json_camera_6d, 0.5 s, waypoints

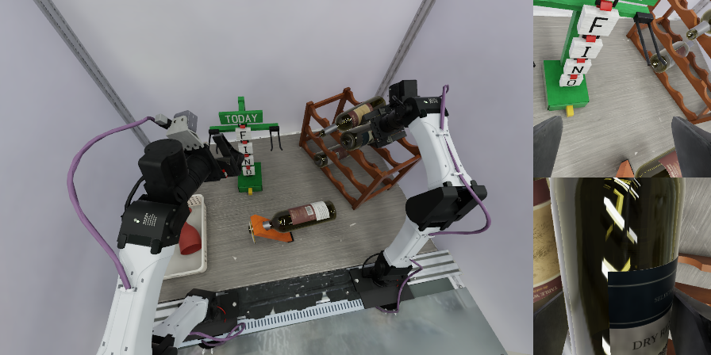R 380 -165 762, 13 -2 99, 37 93 -3, 74. L -110 -54 529, 28 -61 74, 91 -8 -41, 88. Camera 824, -1 -54 -84
{"right": {"position": [0.380, -0.165, 0.762], "rotation": [0.918, -0.374, -0.130, 0.373, 0.927, -0.032], "gripper": 0.074}, "left": {"position": [-0.110, -0.054, 0.529], "rotation": [-0.310, -0.785, -0.536, 0.908, -0.077, -0.412], "gripper": 0.088}}

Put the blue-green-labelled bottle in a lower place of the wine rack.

{"right": {"position": [0.379, -0.192, 0.725], "rotation": [0.918, -0.372, -0.136, 0.373, 0.928, -0.016], "gripper": 0.058}, "left": {"position": [-0.110, -0.054, 0.529], "rotation": [-0.310, -0.785, -0.536, 0.908, -0.077, -0.412], "gripper": 0.088}}
